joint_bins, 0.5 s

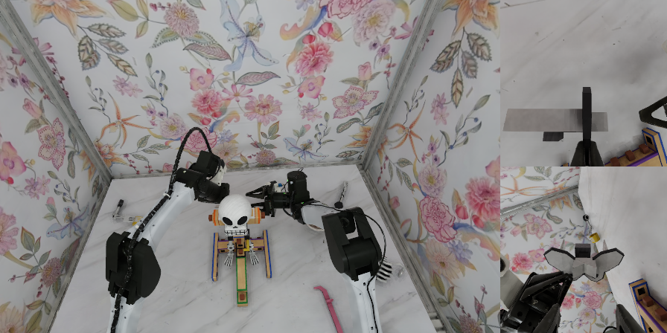R joints 12 132 85 22 -63 87, 502 -44 112, 22 96 -19, -35 -11 -93, 46. L joints -25 133 127 -55 8 -12, 505 47 135, 39 -32 -86, -30 -93 21, 6. Camera -60 -28 866, 70 -3 -72, -6 -100 -2

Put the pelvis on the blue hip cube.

143 141 143 142 138 145 126 128 128 127 128 128 128 0
